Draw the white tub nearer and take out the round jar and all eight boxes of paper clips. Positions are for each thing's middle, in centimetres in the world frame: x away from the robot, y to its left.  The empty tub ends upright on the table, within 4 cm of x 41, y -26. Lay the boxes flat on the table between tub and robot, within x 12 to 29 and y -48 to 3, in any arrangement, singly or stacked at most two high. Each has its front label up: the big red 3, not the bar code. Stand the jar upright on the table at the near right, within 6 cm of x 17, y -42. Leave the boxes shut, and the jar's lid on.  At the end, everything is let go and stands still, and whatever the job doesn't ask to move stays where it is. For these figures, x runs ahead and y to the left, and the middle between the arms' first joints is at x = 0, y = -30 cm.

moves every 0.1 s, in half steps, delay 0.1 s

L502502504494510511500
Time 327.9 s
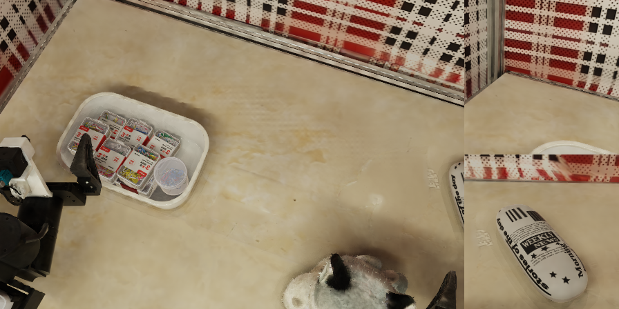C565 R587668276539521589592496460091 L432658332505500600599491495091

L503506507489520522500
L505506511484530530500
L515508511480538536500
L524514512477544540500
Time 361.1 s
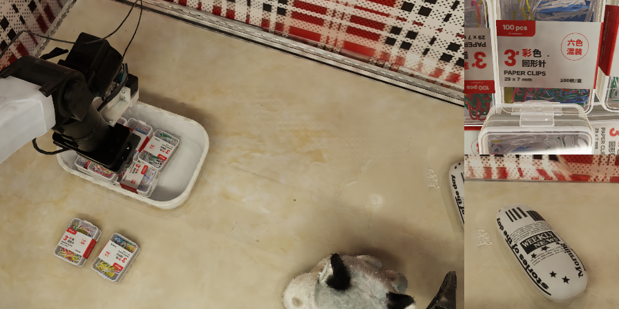C565 R587668276539521589592496460091 L447681335504599511589502455068

L495540498503502501500
L493524492
L496510500501502502460
L494510496499502503460
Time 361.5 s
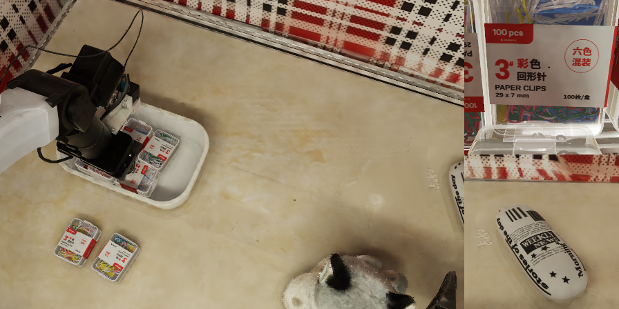C565 R587668276539521589592496460091 L447685335504599513589502455049

L492508490497502503479
L490508487495502504480
L489484479491502506480
L487458473490502506480
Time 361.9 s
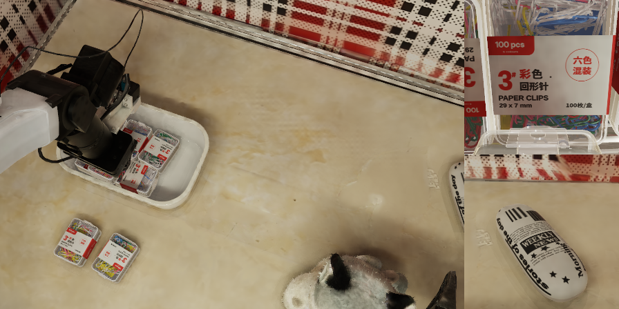C565 R587668276539521589592496460091 L447685335504599512589502455049

L487414473490502506490
L489376479491502506490
L502360478499502503490
L514358471504502500490
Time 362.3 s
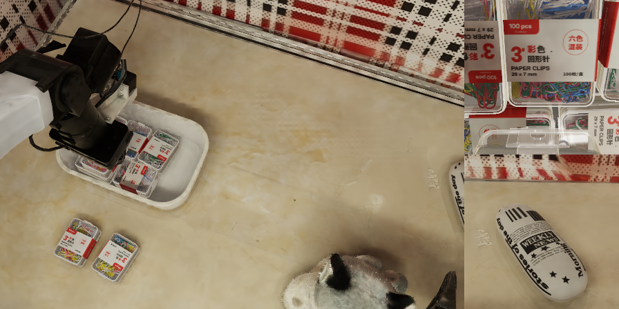C565 R587668276539521589592496460091 L447674335503599510589502455049

L529410443502502499490
L547460425502502499490
L553498418499500498490
L550516421
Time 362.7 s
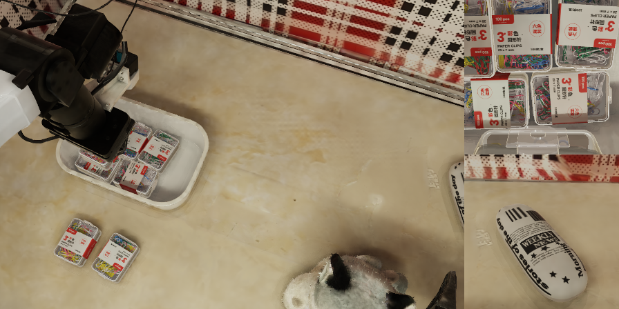C565 R587668276539521589592496460091 L452661329505599513588502453049

L548516433
L550512437505494496490
L535502458505494496490
L534502456505494496490
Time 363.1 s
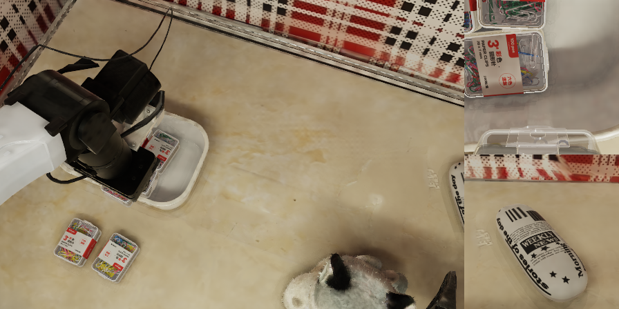C565 R587668276539521589592496460091 L461665316504599510588501452049

L538506450505494496490
L544512434504494498490
L537506448
L534506451505496496490
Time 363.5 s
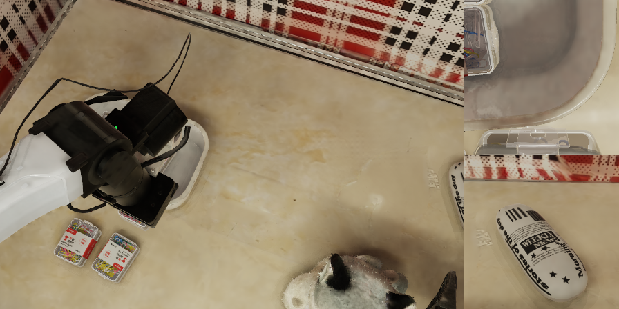C565 R587668276539521589592496460091 L469668306505599510588501452049

L535508449505494496490
L540512438503494497490
L534506451503496497490
L535508453505494496490
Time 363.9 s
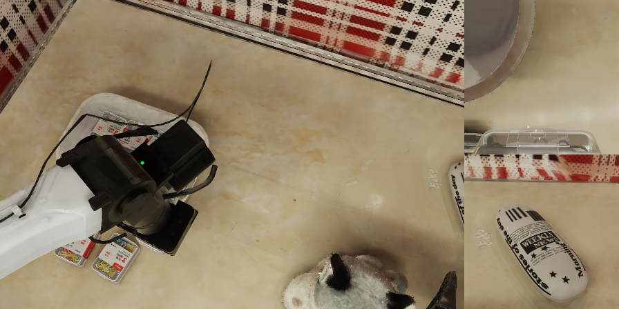C565 R587668276539521589592496460091 L475670297506599510587500451049

L538512450505494496490
L546516442505494496490
L538510454505496496490
L532528463504494494490
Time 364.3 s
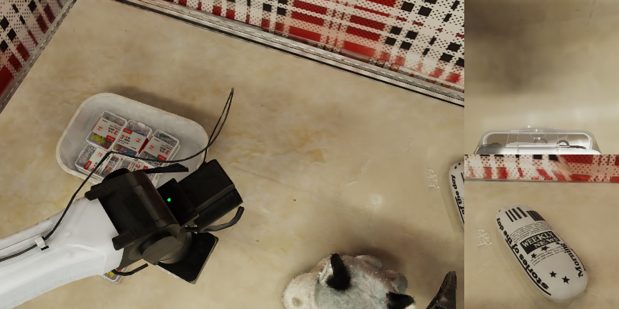C565 R587668276539521589592496460091 L481672290507599511588499452049

L529548466503492497490
L532564461504494498490
L529578465
L518592475503496501490
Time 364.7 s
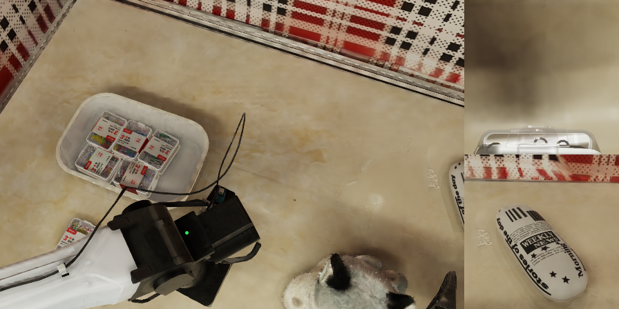C565 R587668276539521589592496460091 L486678284509599512588497453049

L505572491
L502556499503496503490
L499544503503496501490
L494536500502498504490
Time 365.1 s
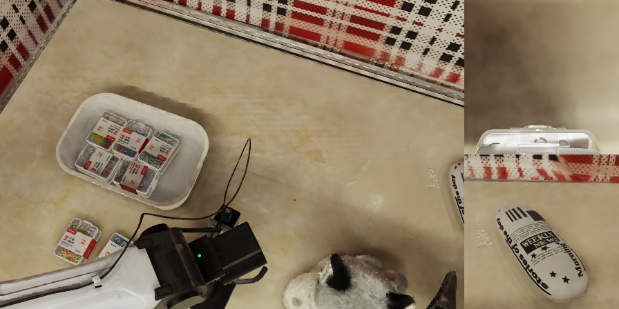C565 R587668276539521589592496460091 L488689281509599511589497454049

L486532497499500507490
L483520496499500509514
L480514493499500509514
L474490489496500512512
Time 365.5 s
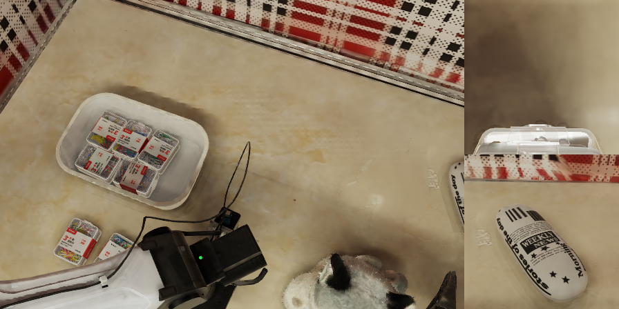C565 R587668276539521589592496460091 L487691281508599511589498455061

L467466488496500517500
L467422492497500514500
L473384498499500509500
L462372524
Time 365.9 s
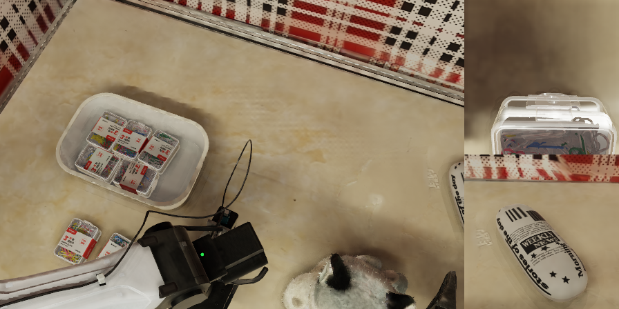C565 R587668276539521589592496460091 L486686280504600509589501454061

L447380545500498506500
L428426562497498510500
L421464560496500512500
L426486552496506512500
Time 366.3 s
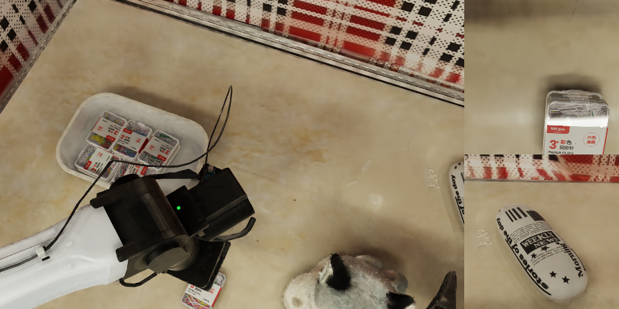C565 R587668276539521589592496460091 L481669290506599512591499459061

L435490552496508510500
L439488557497508508500
L442488560499508507500
L442494558497508508500
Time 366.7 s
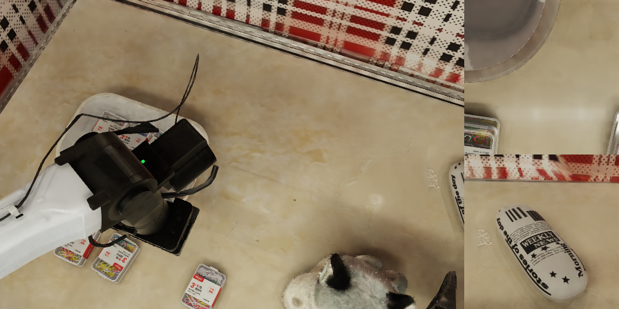C565 R587668276539521589592496460091 L471667301502599511592502462061

L441500556495508509500
L441506556493508509500
L442508558491508510500
L442506558491508510500
